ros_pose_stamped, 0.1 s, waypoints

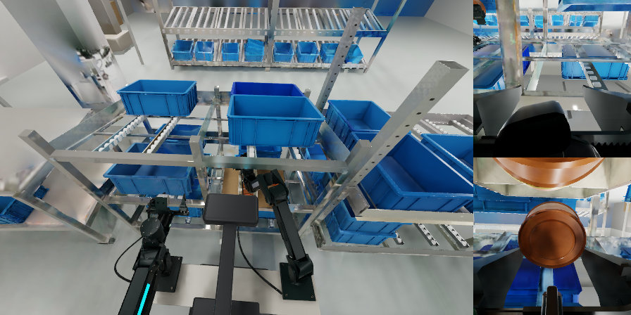R 603 -63 94, 97 3 -24, -4 100 -4, 71. L 245 255 259, 100 -3 -9, 3 100 -1, 84. Camera -113 -30 951, 65 3 -76, 5 -100 0
right_pose: {position: {x: 0.6029, y: -0.0625, z: 0.0944}, orientation: {x: -0.029, y: 0.786, z: -0.004, w: 0.618}}
right_gripper: {position: 0.0711}
left_pose: {position: {x: 0.2448, y: 0.2550, z: 0.2590}, orientation: {x: 0.009, y: 0.738, z: -0.014, w: 0.675}}
left_gripper: {position: 0.0838}

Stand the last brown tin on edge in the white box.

right_pose: {position: {x: 0.6073, y: -0.0703, z: 0.1004}, orientation: {x: -0.010, y: 0.774, z: 0.000, w: 0.633}}
right_gripper: {position: 0.0464}
left_pose: {position: {x: 0.2448, y: 0.2550, z: 0.2591}, orientation: {x: 0.009, y: 0.738, z: -0.014, w: 0.675}}
